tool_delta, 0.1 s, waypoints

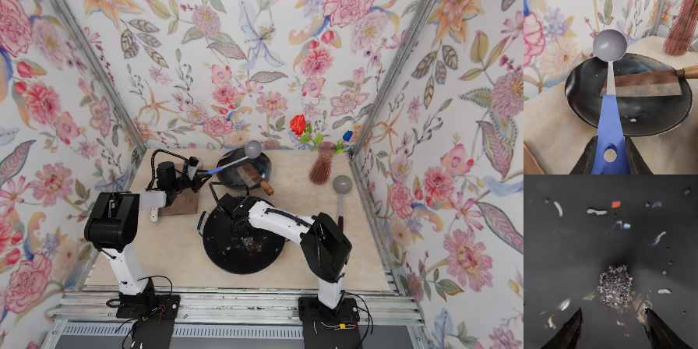R -50 793 363, -4 98 20, 99 1 12, 64. L -231 746 613, 71 29 64, 66 1 -75, 25. Camera 875, 1 77 64, 100 -1 0

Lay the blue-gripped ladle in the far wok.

R491502497499500500501 L497504499497501500475
